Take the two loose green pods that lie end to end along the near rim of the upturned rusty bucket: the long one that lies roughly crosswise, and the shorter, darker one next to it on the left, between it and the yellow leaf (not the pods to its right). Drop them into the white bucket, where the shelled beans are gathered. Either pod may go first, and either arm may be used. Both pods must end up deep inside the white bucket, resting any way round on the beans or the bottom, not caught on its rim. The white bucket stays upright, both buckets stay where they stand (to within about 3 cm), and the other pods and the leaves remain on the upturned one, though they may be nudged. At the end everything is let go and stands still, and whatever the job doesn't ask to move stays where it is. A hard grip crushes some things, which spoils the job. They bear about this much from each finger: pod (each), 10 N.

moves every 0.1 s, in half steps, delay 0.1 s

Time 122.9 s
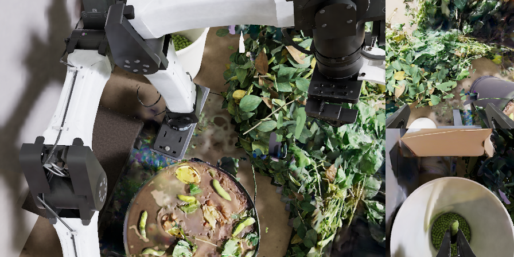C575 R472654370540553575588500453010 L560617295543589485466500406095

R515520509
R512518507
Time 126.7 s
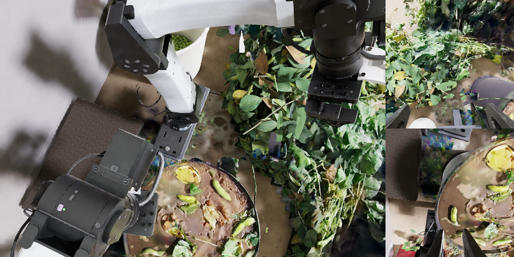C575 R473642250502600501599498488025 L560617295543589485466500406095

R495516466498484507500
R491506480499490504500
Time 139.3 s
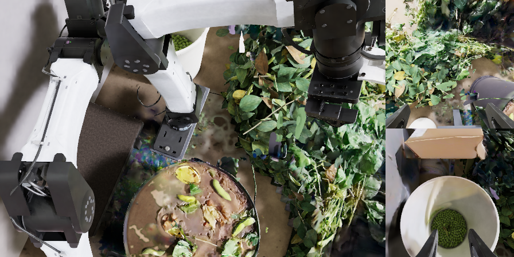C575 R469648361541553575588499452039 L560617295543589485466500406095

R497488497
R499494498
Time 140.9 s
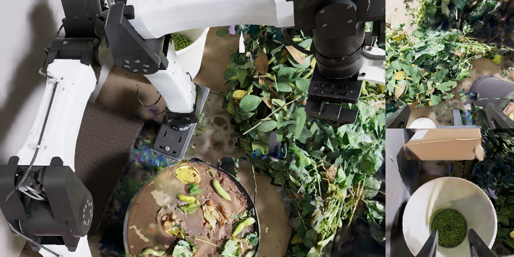C575 R469646361541552575588500452039 L560617295543589485466500406095

hold
hold
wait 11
done
